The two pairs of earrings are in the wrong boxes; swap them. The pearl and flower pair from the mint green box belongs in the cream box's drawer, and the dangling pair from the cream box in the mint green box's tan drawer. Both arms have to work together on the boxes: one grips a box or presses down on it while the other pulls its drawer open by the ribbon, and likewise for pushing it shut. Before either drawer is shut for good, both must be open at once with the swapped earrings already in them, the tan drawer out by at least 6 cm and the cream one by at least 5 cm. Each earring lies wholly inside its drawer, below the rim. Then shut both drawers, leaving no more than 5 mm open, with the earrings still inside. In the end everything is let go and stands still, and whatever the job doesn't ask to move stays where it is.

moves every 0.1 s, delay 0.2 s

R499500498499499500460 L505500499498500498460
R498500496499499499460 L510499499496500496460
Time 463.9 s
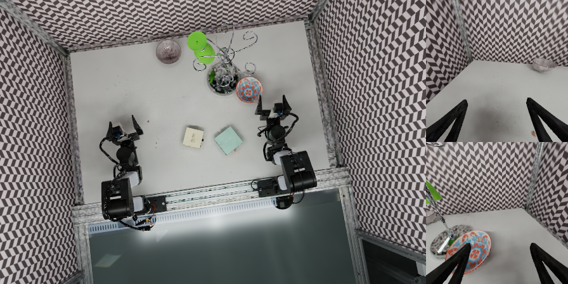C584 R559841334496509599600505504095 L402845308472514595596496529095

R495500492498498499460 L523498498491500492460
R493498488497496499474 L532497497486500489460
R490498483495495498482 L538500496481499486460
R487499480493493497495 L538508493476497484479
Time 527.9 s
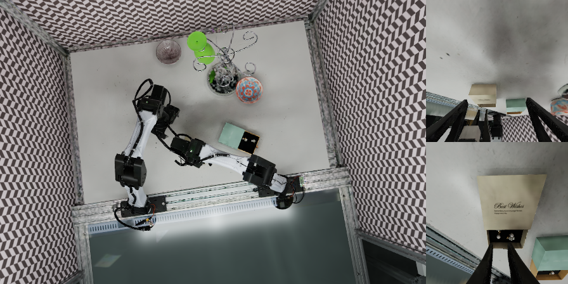C584 R484860271502600498548501588024 L455853302528595486546500589094

R498495500
R499497500
hold
hold
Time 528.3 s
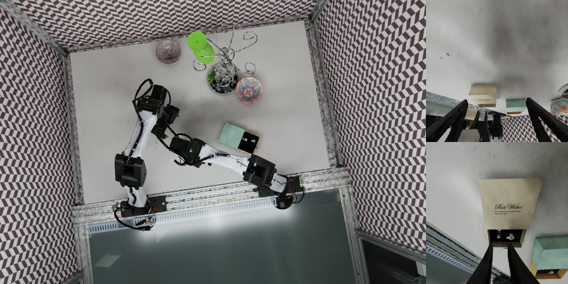C584 R483858272501600498548501587024 L455853302528595486546500589094

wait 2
R500504499
R501507498
R502513498
R503518498
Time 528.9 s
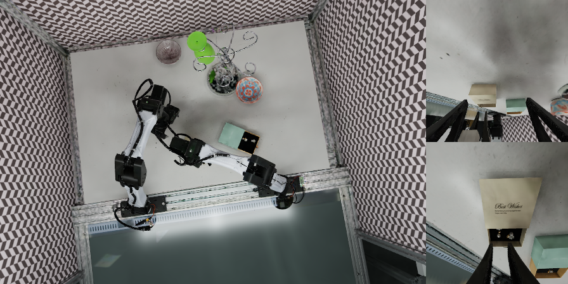C584 R483858272501600498549501587024 L455853302528595486546500589094

R504518498
R502516499
R500515499
R501516499
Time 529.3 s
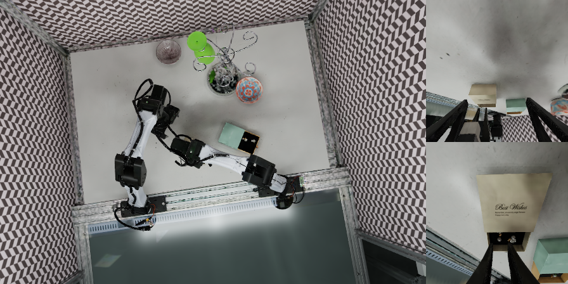C584 R484861271502600498548501587024 L455853302528595486546500589094

R501516499
R501516499
R501514500
R502512499
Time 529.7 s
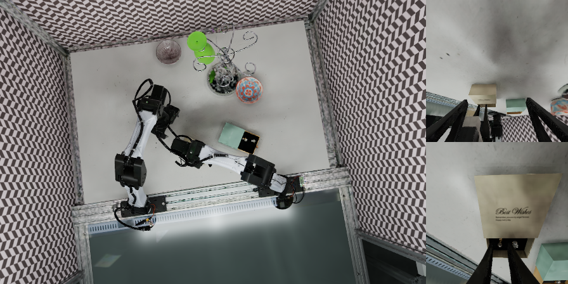C584 R483864271501600499548501587024 L455853302528595486546500589094

R503510499
R503508499
R503508499
R504508499
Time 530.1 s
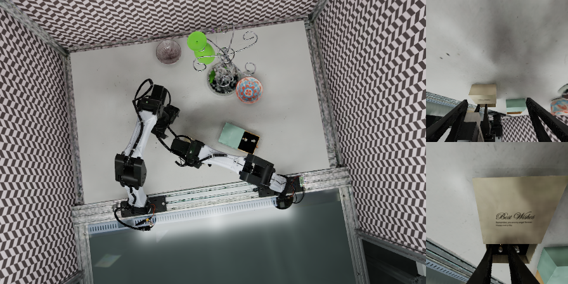C584 R483866271500600499548501587024 L455853302528595486546500589094

R504506499
R502504499
hold
hold
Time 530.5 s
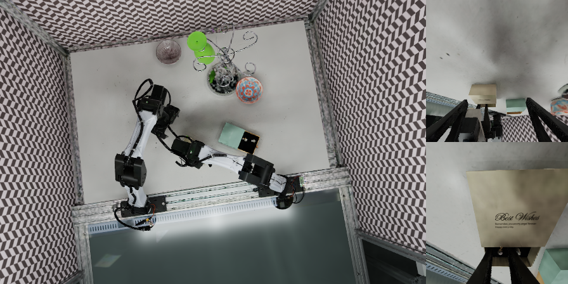C584 R483867271501600498548501587024 L455853302528595486546500589094

R500502500
R500503500
R500503500
R500503500
R500502500
R501502500
